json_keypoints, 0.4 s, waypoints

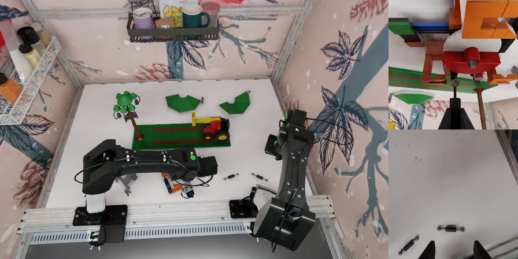R 178 -385 163, 30 -14 -94, -43 -90 -1, 41. L 165 1 103, 53 23 -82, -38 92 1, 11. Camera -193 -48 893, 55 -3 -83, -4 -100 0
{"right": {"points": [141.9, -368.7, 275.7, 191.2, -357.8, 162.7, 164.8, -413.0, 162.4]}, "left": {"points": [101.3, -26.0, 201.6, 158.6, 15.6, 103.5, 170.5, -13.2, 103.2]}}

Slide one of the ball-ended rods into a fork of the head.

{"right": {"points": [142.1, -368.8, 275.8, 191.6, -357.8, 162.8, 165.0, -413.2, 162.5]}, "left": {"points": [103.6, -34.0, 187.7, 163.1, 2.7, 89.6, 170.7, -15.9, 89.3]}}
